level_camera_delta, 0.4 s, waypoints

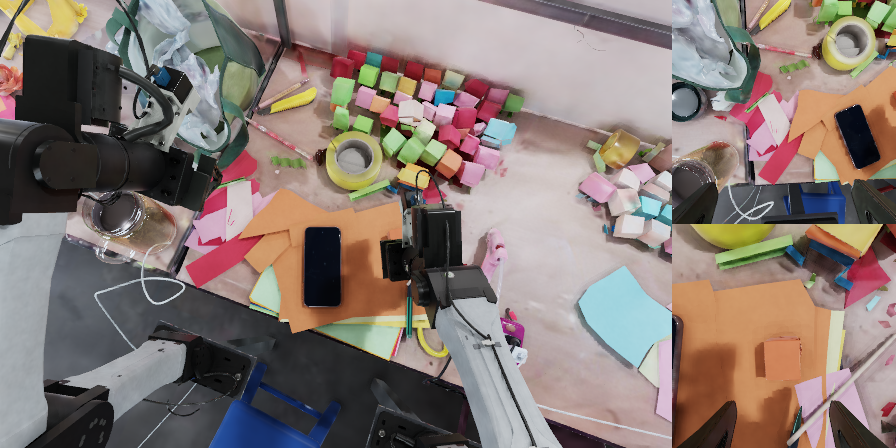R 136 678 144, -5 91 41, 99 0 12, 68. L -205 464 213, 17 91 38, 93 -2 -37, 92. Camera 768, 0 96 27, 100 0 0

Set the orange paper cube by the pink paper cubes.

R500488505505498500499 L500500500
